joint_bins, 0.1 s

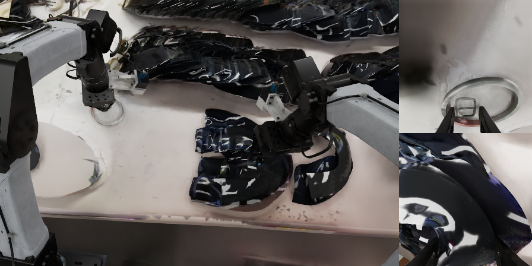R joints 22 108 71 -51 -19 1, 298 -120 45, -9 32 -94, 34 -88 -33, 67. L joints -5 123 88 -57 -5 68, 390 283 17, -2 8 -100, -96 -29 0, 31. Camera 18 13 723, 41 3 -91, 11 -99 2

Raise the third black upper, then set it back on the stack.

128 128 128 128 128 128 173 128 127 129 126 128 128 83
